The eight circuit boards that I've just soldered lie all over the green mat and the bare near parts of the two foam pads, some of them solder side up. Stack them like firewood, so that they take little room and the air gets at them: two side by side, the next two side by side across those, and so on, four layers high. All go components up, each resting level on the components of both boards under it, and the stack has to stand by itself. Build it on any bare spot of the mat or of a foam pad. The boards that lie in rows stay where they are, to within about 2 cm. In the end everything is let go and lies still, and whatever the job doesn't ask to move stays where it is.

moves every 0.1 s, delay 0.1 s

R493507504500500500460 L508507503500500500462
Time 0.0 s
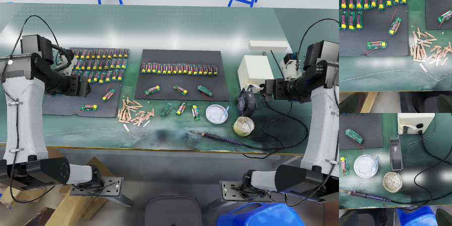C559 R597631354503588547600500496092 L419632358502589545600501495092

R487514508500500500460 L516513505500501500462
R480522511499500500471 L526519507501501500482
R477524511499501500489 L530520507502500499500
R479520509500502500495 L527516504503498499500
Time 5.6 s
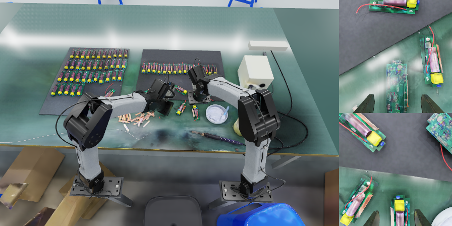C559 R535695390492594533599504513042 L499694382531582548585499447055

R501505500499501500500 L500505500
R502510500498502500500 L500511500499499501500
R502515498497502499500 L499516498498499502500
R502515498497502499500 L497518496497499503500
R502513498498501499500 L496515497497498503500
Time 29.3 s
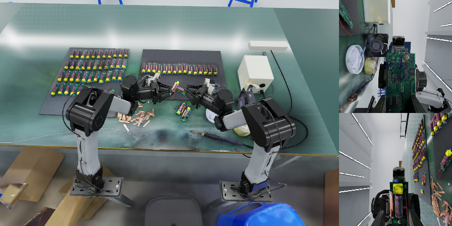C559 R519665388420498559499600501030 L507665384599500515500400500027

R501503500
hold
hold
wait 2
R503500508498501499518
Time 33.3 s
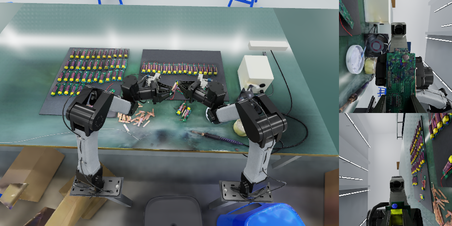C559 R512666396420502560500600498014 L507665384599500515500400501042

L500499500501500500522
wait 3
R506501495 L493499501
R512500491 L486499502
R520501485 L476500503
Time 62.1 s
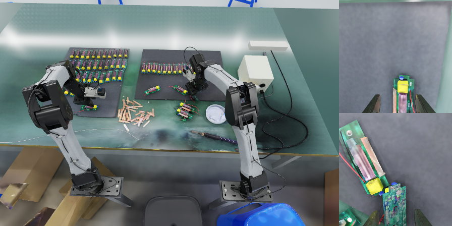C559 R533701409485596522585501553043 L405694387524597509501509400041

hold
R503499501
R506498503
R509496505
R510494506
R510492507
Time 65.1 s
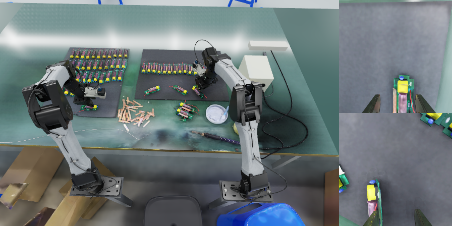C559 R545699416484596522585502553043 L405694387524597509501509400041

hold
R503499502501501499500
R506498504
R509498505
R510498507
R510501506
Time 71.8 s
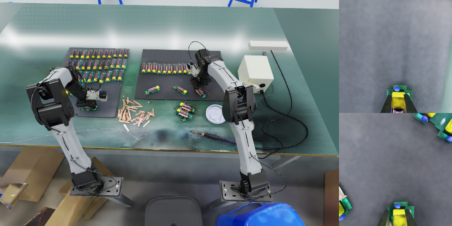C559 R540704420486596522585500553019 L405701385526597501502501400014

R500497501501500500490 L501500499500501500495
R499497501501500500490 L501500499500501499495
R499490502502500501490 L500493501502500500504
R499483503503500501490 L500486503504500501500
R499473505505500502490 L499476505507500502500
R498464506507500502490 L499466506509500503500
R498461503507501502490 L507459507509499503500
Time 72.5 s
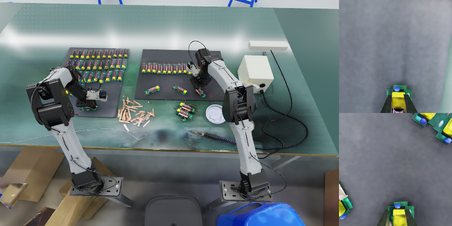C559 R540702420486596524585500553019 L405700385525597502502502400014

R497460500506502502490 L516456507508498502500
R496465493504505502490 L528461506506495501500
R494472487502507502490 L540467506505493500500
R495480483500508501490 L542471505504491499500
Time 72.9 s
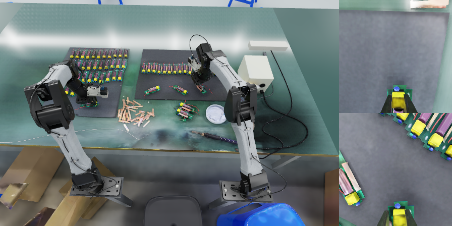C559 R539693420484595528585499552019 L410693387524597506504506400014

R495486482500510501490 L543474503503488499500
R496490481500512501490 L543476504503486498500
R497491481500513501490 L541477503503486498500
R497490481500514500490 L541478503503485498500
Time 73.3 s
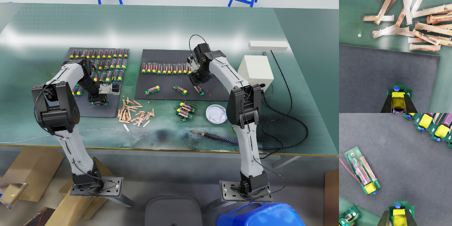C559 R536689414484595528589501546019 L424690387524597507511505401014

R497491481501515500490 L541479503504484498500
R499492484501513500490 L536480503504485498500
R499493482500514500490 L537480502503484498500
R500494481500515501490 L538481503503483498500
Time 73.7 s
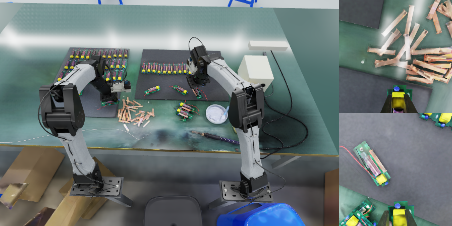C559 R533687408486595529593502537019 L437689388525596510522505403014

R500496485501514500490 L531481503503486499500
R499495484501515500490 L532481502503484499500
R499496483501516500490 L533481504503482499500
R499497480500518501490 L539481504503481498500
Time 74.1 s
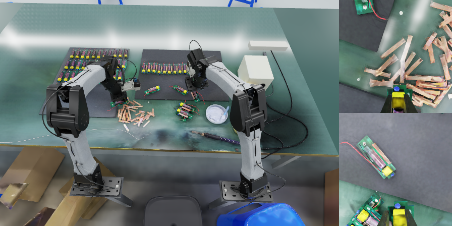C559 R531687403488595530596503527019 L449689388524596512534503406014

R499496481501518501490 L540481503503480498500
R500497482501519501490 L536481505504479497490
R501498483501519501490 L533482506504479497490
R502499485501520501490 L530483506503479497504
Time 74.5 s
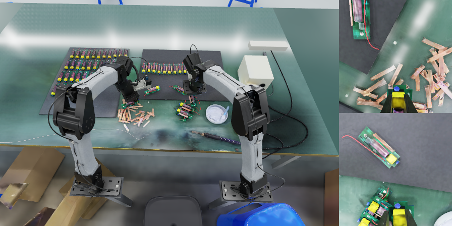C559 R529687395491595530599506511019 L464689388523596516550502413014

R502499486501520500490 L529484506503479498500
R502499487501520500490 L527484509504479498500
R503500488501520500490 L526485511504479497500
R505499491501515500490 L517486512504484498490
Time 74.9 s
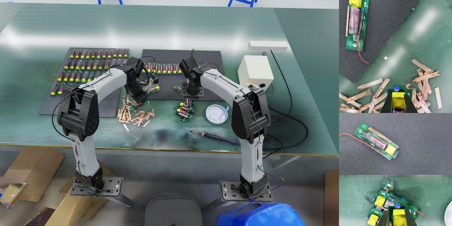C559 R527687391495595531600507495019 L473688387522596519564501423014

R506500492501515500490 L515488511503484498490
R506500492501515499490 L514489511503485498504
R506499492501513499490 L514489511504487498500
R506499492501513499490 L514489510504487498500
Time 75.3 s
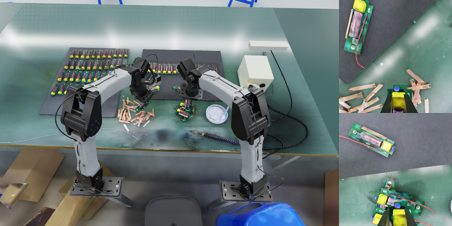C559 R526687390497595531599508485019 L476688387521596520572499431014

R507500492501513499490 L512488511504487499490
R507500493500513498490 L512488511504487499490
R507500493500514499490 L511488511504486498504
R506500494501516499490 L511489510504484498500
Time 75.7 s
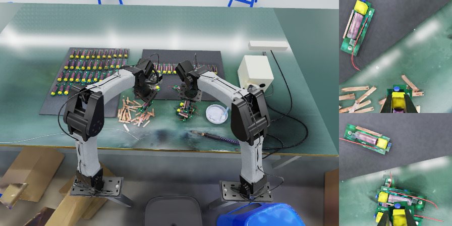C559 R526688388499595531597509475019 L479688387519596521579498439014

R506500496501518499490 L511489510504482498500
R506501495501518499490 L510489510504482498500
R506500499501514499490 L508488511505486498490
R505499501502510499490 L505487511505490498490
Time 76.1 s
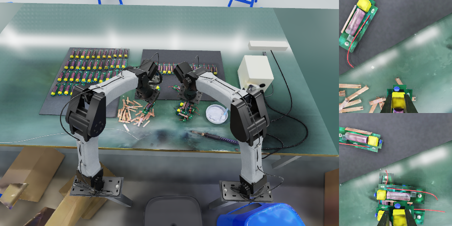C559 R526688386502596529592510461019 L481689387517596524588496452014

R505499502502506498490 L504487511505494499504
R505499502502504498490 L504488510505497499500
R504499502502503498490 L504488510505498500500
R505499502502503497490 L504488509505498500490
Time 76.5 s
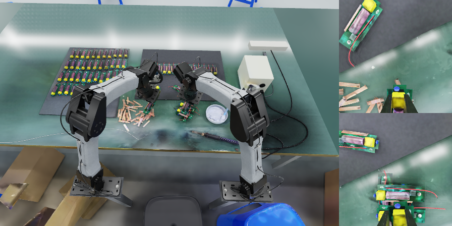C559 R527688386503596529590510458019 L482688388517595525589496455014

R504499502502503498490 L504489507504498500490
R503500501 L502493504503499500504
L501495503
L500497501
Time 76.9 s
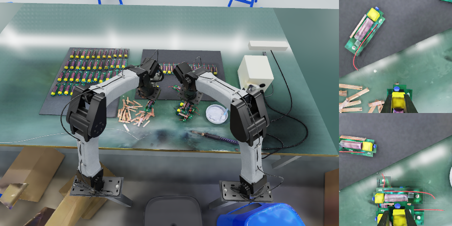C559 R528688386505595531589509456019 L482687389516595528590498457014

L500497501501500500490
L501497500
L501497500500501499504
L501498500
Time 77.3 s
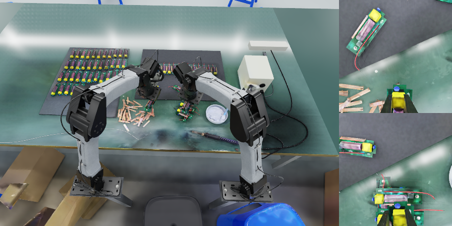C559 R528688386506595531589509456019 L482686390516594529590498457014

hold
L500499499500500500490
hold
L500499500500500500504
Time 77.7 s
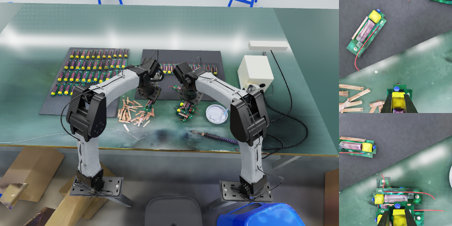C559 R528688386506595531589509456019 L482686390516594529590498457014

hold
hold
hold
R499504500498499499490 L499499500500500500490
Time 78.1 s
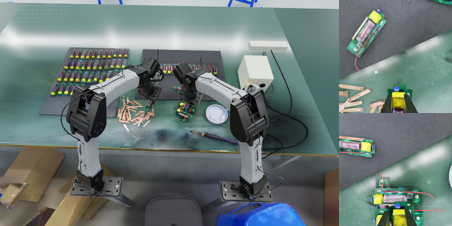C559 R528688386506595531589509456019 L483686390516594529590498457014

R498508499497499498490 L499499499
R498513499496499498490 L499499499500500500504
R499516499496499497490 L499499500
R500519500495499497490 L499499500
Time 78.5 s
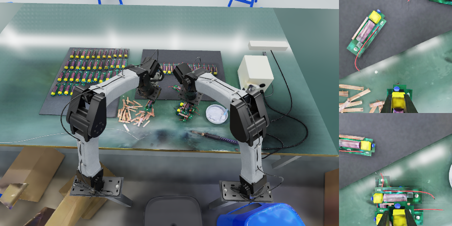C559 R528688386506595531589509456019 L483686390516594529590498457014

R500520500495499497490 L499500500500500500490
R500521500495499497490 L499500500
R500520500495499497490 L500499500500500500504
R500521499495499497490 L500499500
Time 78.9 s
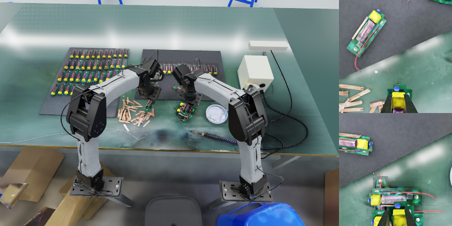C559 R528691385507595529590507456019 L482686390516594529590498457014

R501522499494499497490
R500520499495499497490 L500499500500500500490
R500517500496499497490
R500514500496499498490 L500499500500500500504
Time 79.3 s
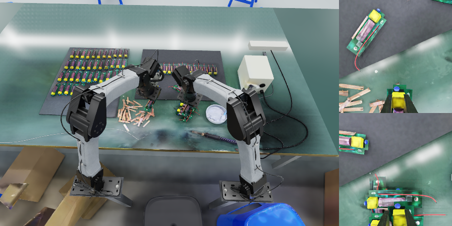C559 R528693385508596527590505456019 L482686390516595529590498457014

R500513500496499498490
R500513500496499498490
R500513500496499498490 L500500500500500500490
R499510501
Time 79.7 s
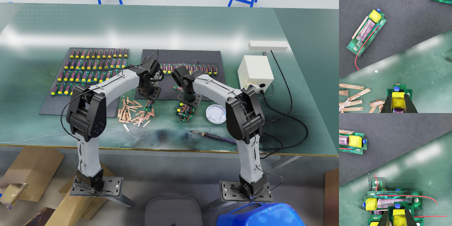C559 R528695385509596526590504456019 L482686390516595529590498457014

R499504502 L500500500500500500504
R499499502
R499498501
hold
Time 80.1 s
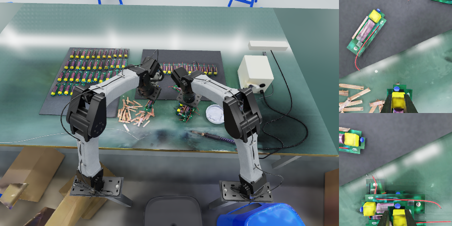C559 R528696386510596525590502457019 L482686390516595529590498457014

L500500500500500500490
L500500500500500500504
hold
R501501500500501500514
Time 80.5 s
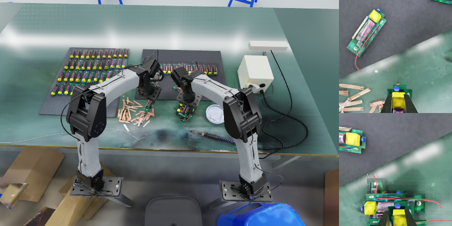C559 R528696386509596525590502457019 L482686390516595529590498457014

R501501500500501500512 L500500500500500500490
R501501500500500500508
L500500500500500500504
hold
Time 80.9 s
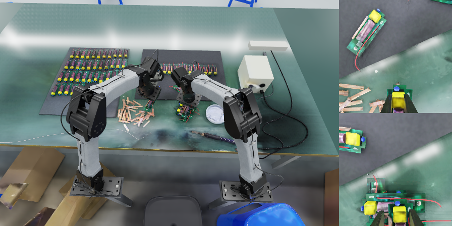C559 R528696385509597525590502457030 L482686390516595529590498457014

hold
R500494500502500501500
R500487501503500502500 L500500500500500500490
R500477501505500503500
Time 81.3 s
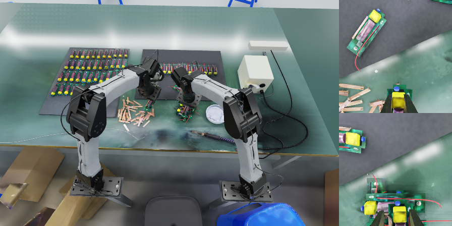C559 R528696385509597525590502457030 L482686390516595529590498457014

R499467502507500504500 L500500500500500500504
R498464506507498504500
R499463510507495504500
R497471520508489503500 L500500500500500500490
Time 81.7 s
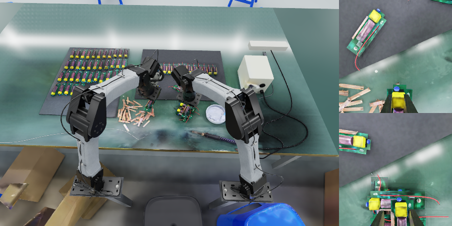C559 R527693386508596527591505458030 L482686390516595529590498457014

R497476527509483502500
R499482530509478501500 L500500500500500500504
R498488532509475501500
R498495528508473500500
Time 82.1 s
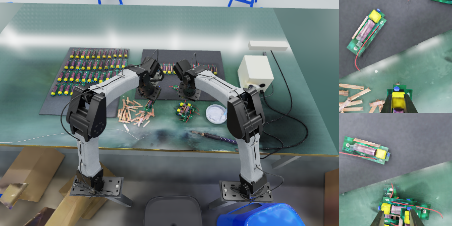C559 R526689393501594534596509473030 L482686390516595529590498457014

R497499526507472499500 L500500500500500500490
R498505522506472498500
R499509519505472497500 L500500500500500500504
R499510516505472497500
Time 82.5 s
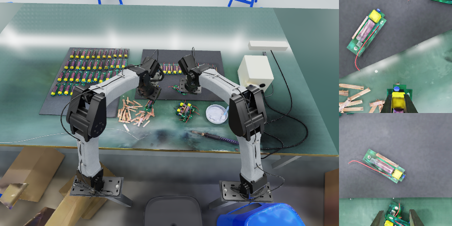C559 R525688404489590542599511502030 L482686390516595529590498457014

R499511514504472496500
R499513511504471496500 L500500500500500500490
R499514510504472497500
R499510506503479498500 L500500500500500500504
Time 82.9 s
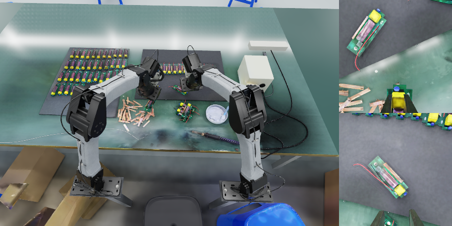C559 R524690410481588544596506529030 L482686390516595529590498457014

R499510503502479498500
R498511503502479499500
R499510503502482499500
R500508504503480499500 L500500500500500500490
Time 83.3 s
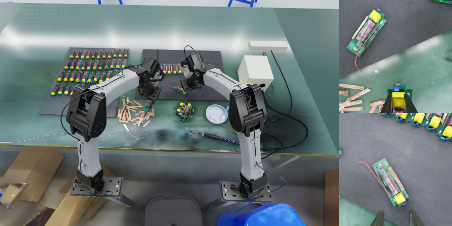C559 R524691411475587543590504544030 L482686390516595529590498457014

R499506504505477500500
R498506505506474500500 L500500500500500500504
R498506503506473499500
R498507501505472499500
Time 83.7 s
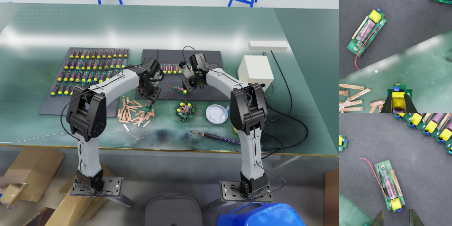C559 R524693413467585540577500564030 L482686390516595529590498457014

R496504501506471500500 L500500500500500500490
R496500502505479501500
R496496502504487502500 L500500500500500500504
R496494502503493502500
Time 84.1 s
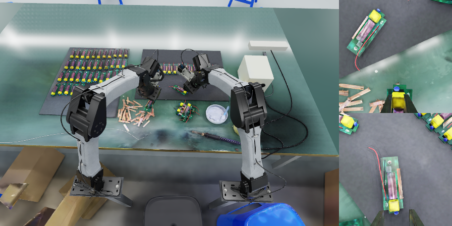C559 R524695413460585535562497578030 L482686390516595529590498457014

R497495502502496502500
R498495502501497502500 L500500500500500500490
R498495502501498502500
R499496502 L500500500500500500504
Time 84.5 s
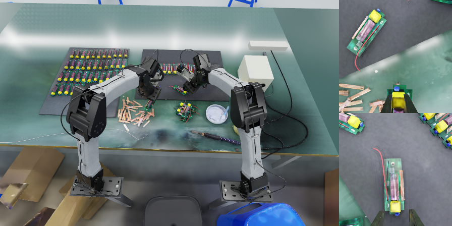C559 R523694413458584535559496581030 L482686390516595529590498457014

hold
hold
L500500500500500500490
hold
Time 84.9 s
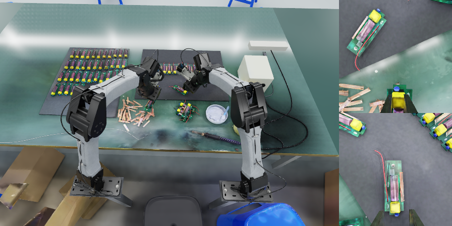C559 R523694413457583535558496581030 L482686390516595529590498457014

L500500500500500500504
hold
R501505501499500500511
R502510501498500499511 L500500500500500500490
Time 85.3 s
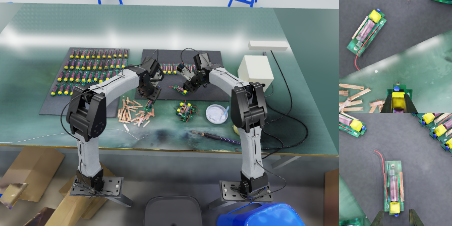C559 R523694413457583535558496581033 L482686390516595529590498457014

R502515499497500499506
R502516498497500499500 L500500500500500500504
R501513497
R501509498
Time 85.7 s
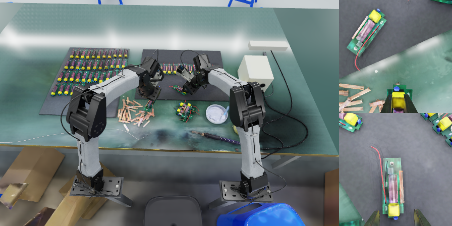C559 R523697413458584533558498581041 L482686390516595529590498457014

R501509497498500499500
R501512496 L500500500500500500490
R501514496497499499500
R501514496497500499500 L500500500500500500504
